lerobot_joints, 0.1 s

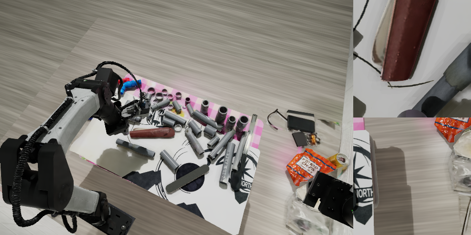R joints -13 76 98 -84 -7 -12, 274 -275 320, 49 0 -87, 1 -100 0, 94. L joints 20 88 63 -61 11 63, 269 292 104, 12 -15 -98, -70 -72 3, 21. Camera 57 -16 813, 41 21 -89, 45 -89 0
{"right_j1.pos": -13.2, "right_j2.pos": 76.0, "right_j3.pos": 98.2, "right_j4.pos": -83.5, "right_j5.pos": -6.6, "right_j6.pos": -12.3, "right_grip.pos": 100, "left_j1.pos": 19.5, "left_j2.pos": 88.4, "left_j3.pos": 63.1, "left_j4.pos": -61.3, "left_j5.pos": 10.6, "left_j6.pos": 63.1, "left_grip.pos": 23}

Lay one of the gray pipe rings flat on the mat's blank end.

{"right_j1.pos": -13.2, "right_j2.pos": 76.0, "right_j3.pos": 98.2, "right_j4.pos": -83.5, "right_j5.pos": -6.6, "right_j6.pos": -12.3, "right_grip.pos": 100, "left_j1.pos": 35.7, "left_j2.pos": 79.2, "left_j3.pos": 56.6, "left_j4.pos": -65.9, "left_j5.pos": 12.2, "left_j6.pos": 81.4, "left_grip.pos": 0}
